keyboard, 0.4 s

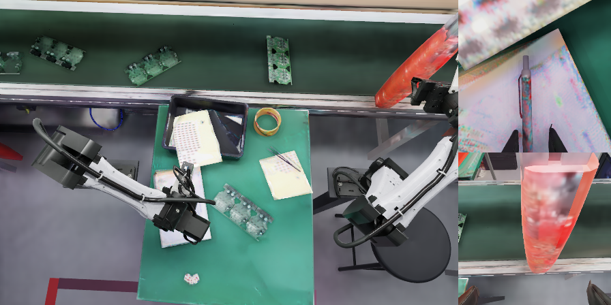R 487 657 370, 6 55 84, 100 -1 -7, 92. L -132 940 154, 7 90 44, 96 5 -26, 24. Camera 962, 0 96 29, 100 0 0

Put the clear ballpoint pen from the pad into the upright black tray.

L> s1 x24
